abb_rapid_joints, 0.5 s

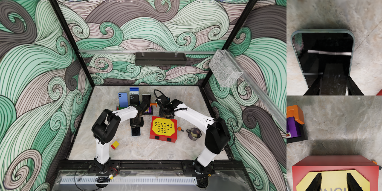R joints 38 100 79 -55 15 46, 323 -108 129, 36 -6 -93, -17 -99 0, 40. L joints -36 111 72 -51 0 -41, 279 102 24, 1 0 -100, 9 -100 1, 43. Camera -120 60 894, 64 0 -77, 0 -100 1
T_ROB_R: MoveAbsJ [38.2,100.2,79.3,-55.0,15.4,45.7], vmax, fine, tool0;
T_ROB_R: g_MoveTo 40.5;
T_ROB_L: MoveAbsJ [-35.7,111.0,71.9,-50.5,-0.1,-41.3], vmax, fine, tool0;
T_ROB_L: g_MoveTo 42.7;

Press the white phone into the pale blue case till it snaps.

T_ROB_R: MoveAbsJ [38.8,100.9,74.1,-47.5,15.5,46.5], vmax, fine, tool0;
T_ROB_R: g_MoveTo 39.8;
T_ROB_L: MoveAbsJ [-37.3,104.5,73.0,-54.9,-3.4,-34.9], vmax, fine, tool0;
T_ROB_L: g_MoveTo 41.9;
